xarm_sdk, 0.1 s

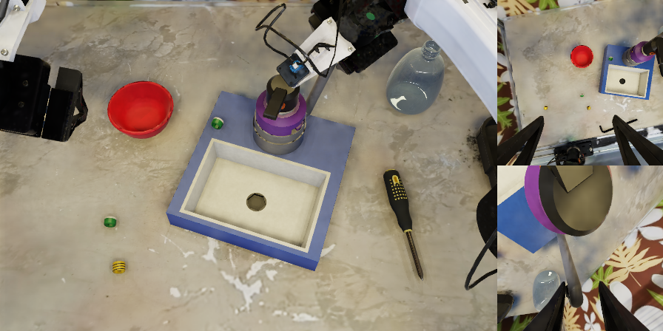R 477 -122 174, 37 15 -92, 70 60 38, 44. L 296 219 289, 43 -9 -90, -20 -98 0, 94. Camera 4 0 696, 48 0 -88, 0 -100 0
right.set_servo_cartesian([476.7, -121.8, 173.8, 157.4, 6.8, 128.0])
right.set_gripper_position(397)
left.set_servo_cartesian([296.0, 219.4, 288.5, -180.0, -25.8, -11.6])
left.set_gripper_position(850)

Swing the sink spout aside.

right.set_servo_cartesian([479.1, -124.6, 176.3, 157.1, 7.4, 127.6])
right.set_gripper_position(401)
left.set_servo_cartesian([295.9, 219.5, 288.4, -180.0, -25.8, -11.6])
